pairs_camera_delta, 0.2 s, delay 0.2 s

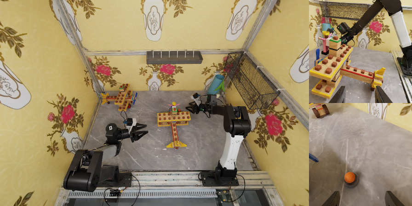R 275 24 1021, -74 -7 67, 60 -53 60, 55. L -54 153 749, 97 -19 12, 22 69 -68, 37. Camera 882, -2 -65 -76

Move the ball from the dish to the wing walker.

R: position x=-18 y=+34 z=+2 rotation rx=+4.0 ry=+3.4 rz=-5.3 grip=+1 | L: position x=+0 y=+0 z=+0 grip=-1
